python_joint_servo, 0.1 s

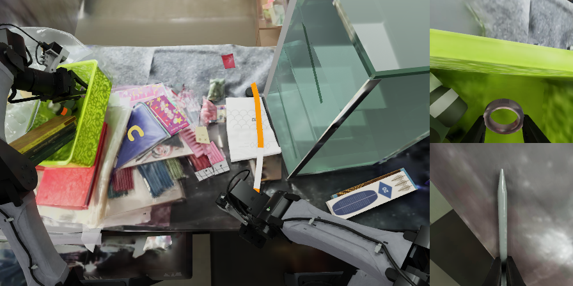R joints 50 90 45 -39 0 -8, 159 -110 14, 4 7 -100, 84 -54 -1, 7. L joints 15 141 136 -72 34 9, 526 353 118, 30 -49 -82, -5 -87 50, 41. Camera 74 -8 773, 40 -1 -92, -3 -100 0
right.servo_j([0.871, 1.579, 0.782, -0.681, -0.004, -0.132])
right.gripper.move(0.007)
left.servo_j([0.254, 2.458, 2.366, -1.264, 0.588, 0.154])
left.gripper.move(0.041)

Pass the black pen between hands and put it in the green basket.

right.servo_j([0.858, 1.516, 0.900, -0.897, -0.042, -0.129])
right.gripper.move(0.000)
left.servo_j([0.244, 2.437, 2.311, -1.216, 0.553, 0.142])
left.gripper.move(0.054)
